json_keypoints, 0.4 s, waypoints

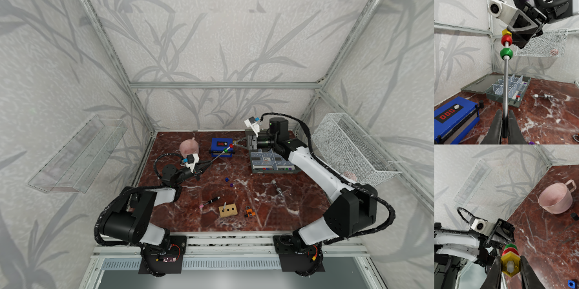R 361 -32 311, 15 96 -23, 62 -27 -73, 19. L 313 94 220, 38 -92 11, -92 -39 -2, 6. Camera -45 55 798, 63 1 -77, 0 -100 -1
{"right": {"points": [342.8, -146.9, 338.9, 348.6, -26.3, 325.5, 372.6, -36.8, 297.1]}, "left": {"points": [267.1, 204.5, 206.6, 301.2, 89.5, 220.2, 324.8, 99.4, 220.6]}}

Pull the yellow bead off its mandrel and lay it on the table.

{"right": {"points": [357.2, -178.7, 359.4, 370.6, -60.5, 340.7, 383.2, -65.9, 326.1]}, "left": {"points": [268.9, 206.3, 203.5, 306.2, 92.5, 216.0, 324.6, 100.3, 216.1]}}
